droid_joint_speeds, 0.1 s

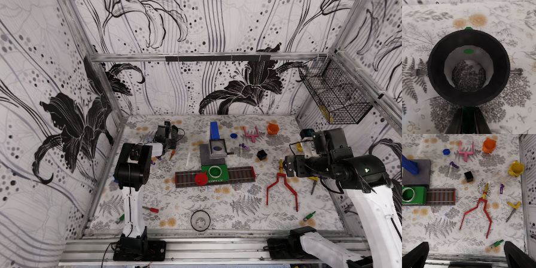R joints 12 59 85 -83 4 7, 209 -278 318, 55 2 -83, 5 -100 0, 91. L joints -7 125 75 5 -1 -5, 542 236 33, 71 -6 -70, -9 -100 0, 14. Camera -129 58 897, 64 0 -77, -1 -100 -1

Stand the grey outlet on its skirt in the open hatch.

[0.00, 0.00, 0.00, 0.00, 0.00, 0.00, 0.00, 0.00, -0.27, 0.12, -0.36, -0.03, -0.03, 1.00]
